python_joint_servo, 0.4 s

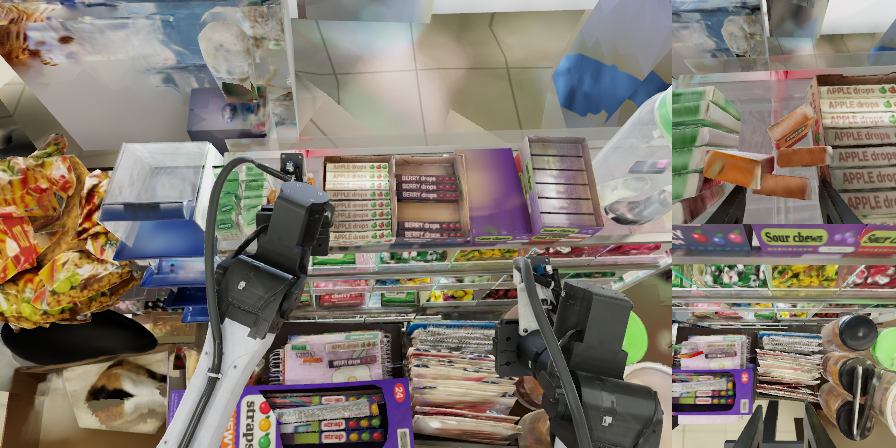R joints -14 77 99 -83 -6 -12, 276 -257 460, 50 0 -87, 0 -100 0, 27. L joints -26 107 118 -55 -16 -15, 467 41 465, 75 -4 -66, -5 -100 0, 49. Camera 140 -11 1132, 41 -1 -91, -3 -100 -1
right.servo_j([-0.245, 1.343, 1.725, -1.455, -0.110, -0.211])
right.gripper.move(0.027)
left.servo_j([-0.447, 1.861, 2.061, -0.965, -0.277, -0.265])
left.gripper.move(0.049)

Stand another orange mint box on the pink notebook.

left.servo_j([-0.447, 1.861, 2.061, -0.965, -0.277, -0.264])
left.gripper.move(0.038)
